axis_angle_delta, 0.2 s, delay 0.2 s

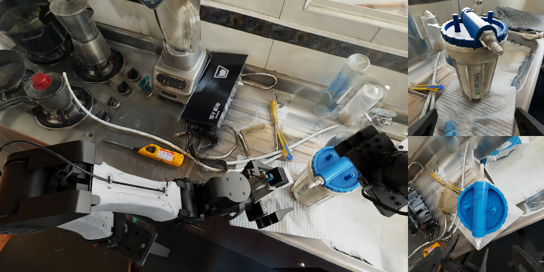R 270 -209 285, 41 6 -91, -52 -80 -29, 83. L 232 -114 142, 57 -75 -34, -79 -61 -1, 94. Camera 14 -14 706, 44 19 -88, 38 -92 0

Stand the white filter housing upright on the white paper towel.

done
